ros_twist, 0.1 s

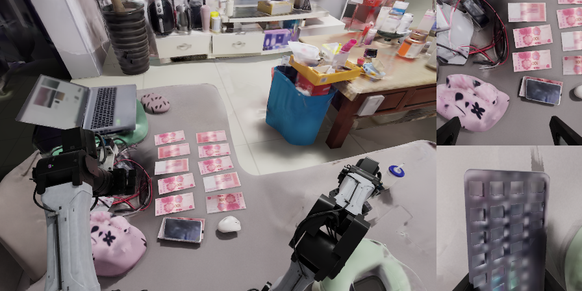R 256 -484 107, 12 -30 -95, -96 -27 -3, 57. L 273 229 300, 45 1 -89, 4 -100 1, 95. Camera -103 -42 831, 70 -2 -72, -6 -100 -2

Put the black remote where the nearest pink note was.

right_twist: {linear: {x: -0.002, y: 0.092, z: 0.011}, angular: {x: -0.04, y: -0.05, z: -0.02}}
right_gripper: {position: 0.046}
left_twist: {linear: {x: 0.000, y: 0.000, z: 0.000}, angular: {x: 0.00, y: 0.00, z: 0.00}}
left_gripper: {position: 0.095}
